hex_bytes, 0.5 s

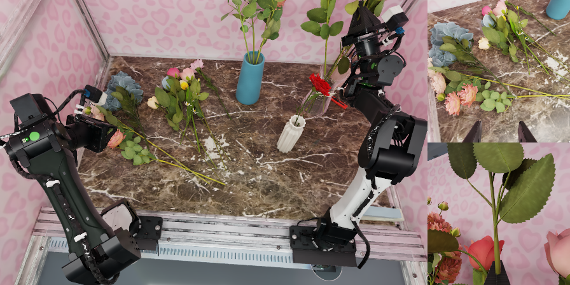R 384 442 630, -31 -58 75, 93 -2 37, 0. L -285 591 349, 28 72 64, 92 0 -40, 36. Camera 871, 0 89 46, 100 0 0

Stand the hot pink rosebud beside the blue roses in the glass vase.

61382D72A7ED77381AFFF800800800800800800992
